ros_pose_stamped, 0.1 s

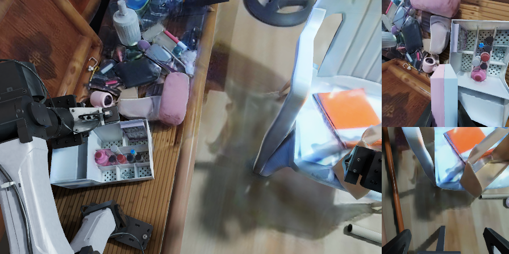R 276 -274 303, 45 1 -89, 0 -100 -2, 92. L 195 335 253, 45 4 -89, -79 -45 -42, 25. Camera 41 21 803, 37 13 -92, 33 -94 0
right_pose: {position: {x: 0.2758, y: -0.2736, z: 0.3026}, orientation: {x: -0.973, y: 0.002, z: -0.232, w: 0.008}}
right_gripper: {position: 0.0920}
left_pose: {position: {x: 0.1949, y: 0.3354, z: 0.2534}, orientation: {x: -0.831, y: 0.505, z: -0.188, w: 0.136}}
left_gripper: {position: 0.0253}

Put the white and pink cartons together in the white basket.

right_pose: {position: {x: 0.2757, y: -0.2736, z: 0.3028}, orientation: {x: -0.973, y: 0.002, z: -0.233, w: 0.008}}
left_pose: {position: {x: 0.1888, y: 0.3249, z: 0.2389}, orientation: {x: -0.812, y: 0.539, z: -0.198, w: 0.107}}
left_gripper: {position: 0.0241}
